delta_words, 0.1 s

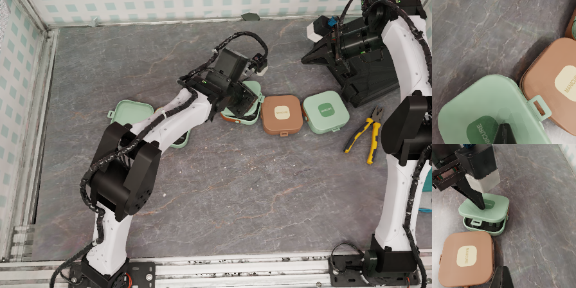R 207 717 504, -82 57 3, 3 -1 100, 0. L 64 809 458, 44 80 42, 69 1 -73, 0. Camera 880, -2 93 37, 100 2 0

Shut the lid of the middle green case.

R right 0 tipaway 0 L right 6 down 26 ccw 1
